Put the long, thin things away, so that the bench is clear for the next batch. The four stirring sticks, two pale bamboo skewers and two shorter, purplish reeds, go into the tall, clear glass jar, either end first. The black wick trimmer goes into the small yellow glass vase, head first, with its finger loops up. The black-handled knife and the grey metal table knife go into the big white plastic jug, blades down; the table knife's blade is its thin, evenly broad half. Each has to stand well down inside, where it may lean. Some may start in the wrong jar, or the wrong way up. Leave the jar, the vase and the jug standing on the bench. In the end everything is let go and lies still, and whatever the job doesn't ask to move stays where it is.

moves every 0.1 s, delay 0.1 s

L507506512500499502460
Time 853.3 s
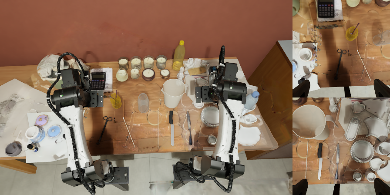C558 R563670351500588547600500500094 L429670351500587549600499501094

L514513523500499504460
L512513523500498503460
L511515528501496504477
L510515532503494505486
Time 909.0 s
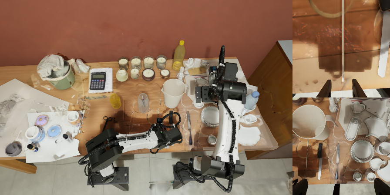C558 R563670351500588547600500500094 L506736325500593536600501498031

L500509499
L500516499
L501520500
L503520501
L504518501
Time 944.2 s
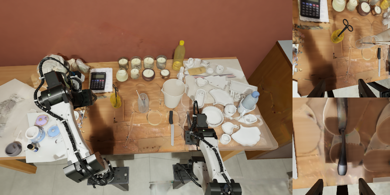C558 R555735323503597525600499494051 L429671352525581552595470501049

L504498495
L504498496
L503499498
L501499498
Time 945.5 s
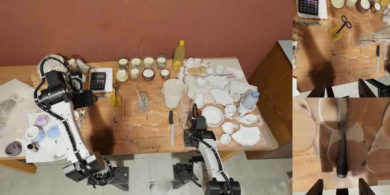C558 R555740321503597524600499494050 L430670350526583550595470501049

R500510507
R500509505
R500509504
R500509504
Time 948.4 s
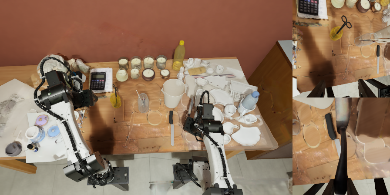C558 R543711332472588539585542467019 L430670350526583550595470501049

R474451512503512530490
R475450513503512531490
R476450514503511531490
R476448517504510531490
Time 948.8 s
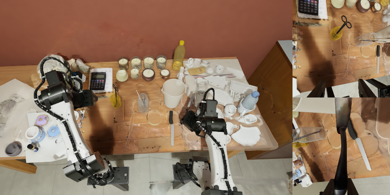C558 R536699336454577544563563454019 L430670350526583550595470501049

R476446519506509531490
R478443521507508531490
R480440520508507532490
R482438520508506532490
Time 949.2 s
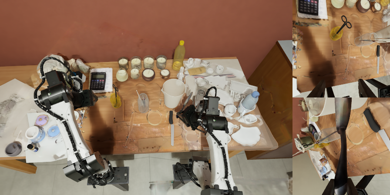C558 R531689341441563550538577448019 L430670350526583550595470501049

R484437516507505532490
R486435513506503532490
R488434508505501531490
R488434504503499531490
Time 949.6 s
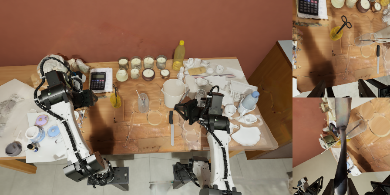C558 R528677345430546554511583445019 L430670350526583550595470501049

R488438499500496530490
R488441495497494529490
R488445491495492528490
R488448488493491527490
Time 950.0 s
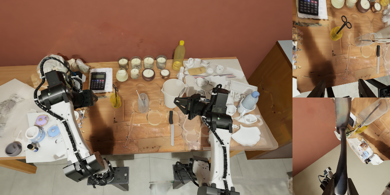C558 R527667346421532552491578438019 L430670351526583550595470501049

R490459488497492520490
R493467490501493513490
R496474492504495507490
R497478493505496504490
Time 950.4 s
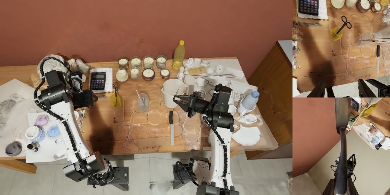C558 R525662345415523547481571432019 L430670351526583550595470501049

R498479494506496503490
R498480494507496502490
R498482495507497501490
R498489497505498501490
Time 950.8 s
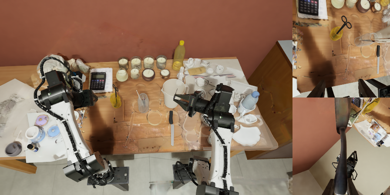C558 R525658344413520546481572434019 L430670351526583550595470501049

R499494498
R500497498
hold
hold
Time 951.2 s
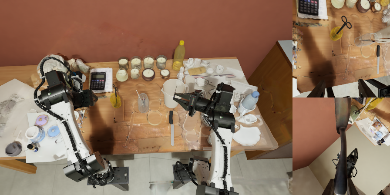C558 R525656343413518545482574435019 L430670351526583550595470501049

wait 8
R501502503501500499490
R502502505504500498490
R505514512504501497490
R508527519504501497490
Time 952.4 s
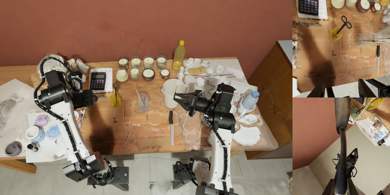C558 R525657344413517546482576438019 L430670351526583550595470501049

R510539524502501498490
R510545528498501499490
R510543528497500500490
R509541528497500500490
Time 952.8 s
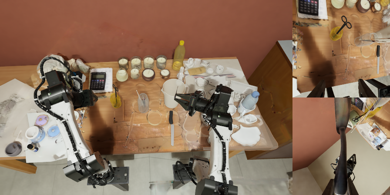C558 R528668350414519546481574435019 L430670351526583550595470501049

R508534523494500502490
R505525519491499503490
R505521516487499504490
R504519515485499505490
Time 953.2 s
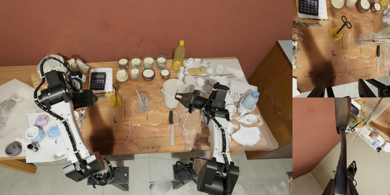C558 R530677357413521545479567428019 L430670351526583550595470501049

R506519520481499506490
R507523525478499508490
R509528529476499509490
R508529526477499508490
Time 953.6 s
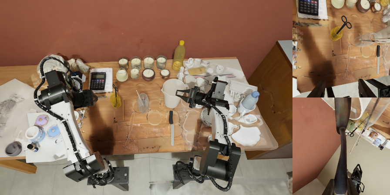C558 R533683367413525542476553418019 L430670351526583550595470501049

R505524520479498508490
R503521513484498507490
R501520507487498506490
R500519503489498505490
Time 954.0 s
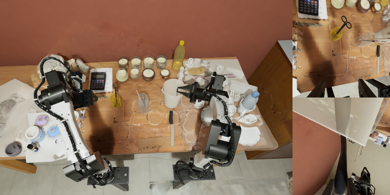C558 R535689375412528538474539412019 L430670351526583550595470501049

R499516502491498505490
R499514502492498505490
R499513501493499505490
R499512501493499505490
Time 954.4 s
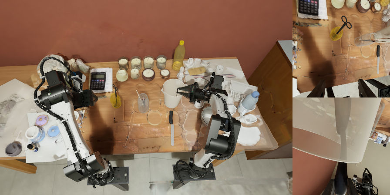C558 R536693376411528537474534410019 L430670351526583550595470501049

R499511502493499505490
R499513503493499505490
R499511502494499504490
R499507501495499504490
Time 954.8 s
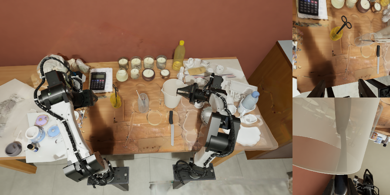C558 R536696377411529536473532409019 L430670351526583550595470501049

R498504500496499504490
R498504500496499504490
R499504500496499504490
R498504500496499504490
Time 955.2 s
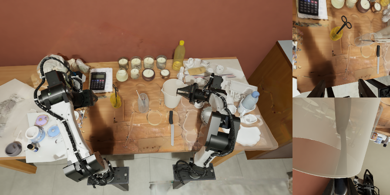C558 R536696377411528536473531409019 L430670351526583550595470501049

R498504499496499503490
R499501499497499502490
hold
R499500498
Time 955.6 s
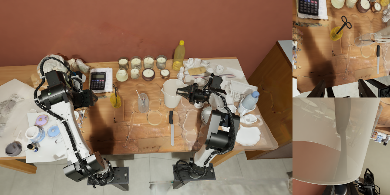C558 R536696378410527535473530408019 L430670351526583550595470501049

R499502497
R499502497
R499502498
R500502499
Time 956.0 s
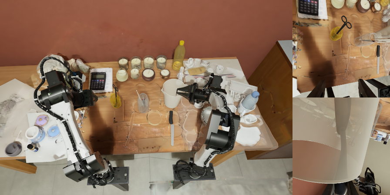C558 R536696377410527534473528408019 L430670351526583550595470501049

hold
hold
hold
hold
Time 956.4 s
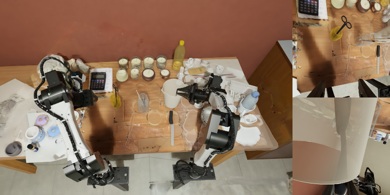C558 R536696377410527534474528408019 L430670351526583550595470501049

hold
R500500500500500500532
R500500500500500500532
R500500500500500500525
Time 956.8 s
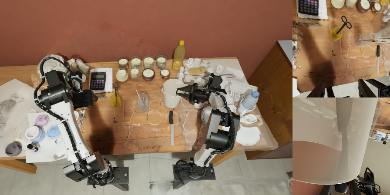C558 R536696377410527534474529408049 L430670351526583550595470501049

hold
hold
hold
R504496498
R508492497
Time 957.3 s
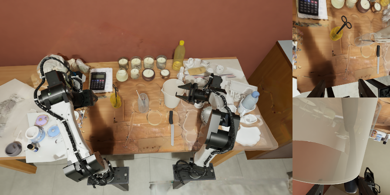C558 R536696377410527534474529408050 L430670351526583550595470501049

R519478489501499497500
R528467481502498495500
R519471473503495489500
R504483466503491484500
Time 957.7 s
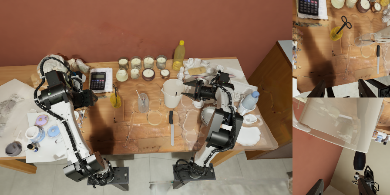C558 R545686377412529538474537411050 L430670351526583550595470501049

R490498463502488480500
R486500466504486477500
R485499468507485474500
R486498470509485473500
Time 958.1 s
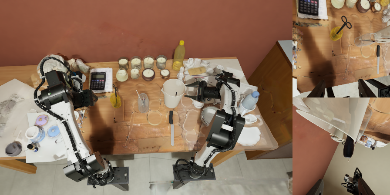C558 R543686369414542529491543410050 L430670351526583550595470501049

R488501472509485472500
R490504474509485472500
R492508477509485472500
R493509478510486472500
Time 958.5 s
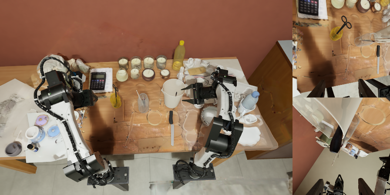C558 R537687363423560521518552417050 L430670351526583550595470501049

R494512479511486472500
R496514479511486472500
R498519481511486472500
R500522484512486472500
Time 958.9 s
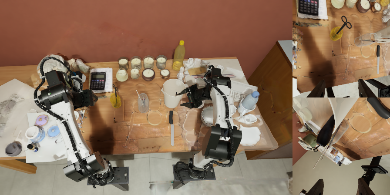C558 R534689356433572516539553425050 L430670351526583550595470501049

R501523487513486472500
R503523489514486472500
R504522490515486472500
R506522491516487472500
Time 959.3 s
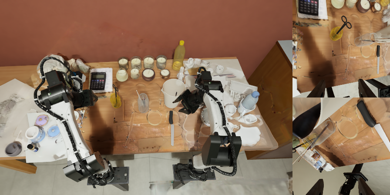C558 R531697350449585513564547440050 L430670351526583550595470501049

R507522493517487472500
R508522495517487473500
R509523497518487473500
R509523499518487473500
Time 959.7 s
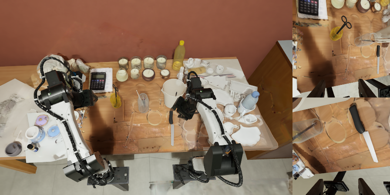C558 R529705344465593515582538457050 L430670351526583550595470501049

R510523500519487473500
R510522503520487474500
R511523506521487474500
R511524510521487475500
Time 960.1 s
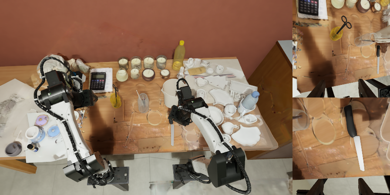C558 R529714339481596520594524476050 L430670351526583550595470501049

R510528516522487475500
R510529520522488476500
R509518522519492482500
R509513524517496487500
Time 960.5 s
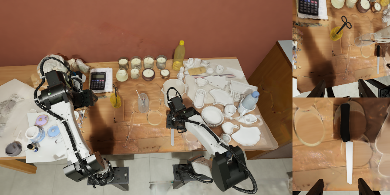C558 R529725338493596526599509492050 L430670351526583550595470501049

R507512524515499491500
R507517519512499491500
R506516515510499492500
R505511515510500493500
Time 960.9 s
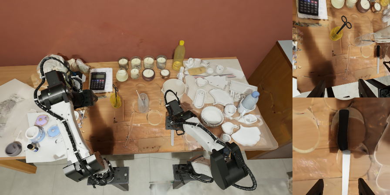C558 R530730341497595532600505496050 L430670351526583550595470501049

R505508515510500494500
R505507514509500495500
R505507512509500495500
R505507511508501494500
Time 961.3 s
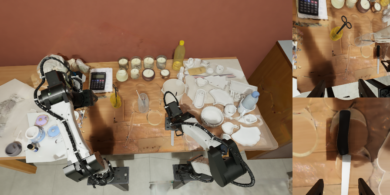C558 R530733343497594533600504497050 L430670351526583550595470501049

R506508511508501494500
R506505511508501494500
R506502510508501495500
R506499509508502495500
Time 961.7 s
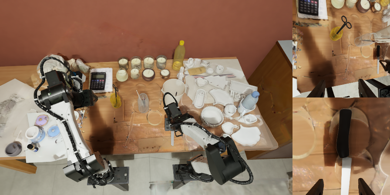C558 R530735343498594534600503498050 L430670351526583550595470501049

R506499508507502495500
R507500507507502495500
R507500507506502495500
R506499507506502496500
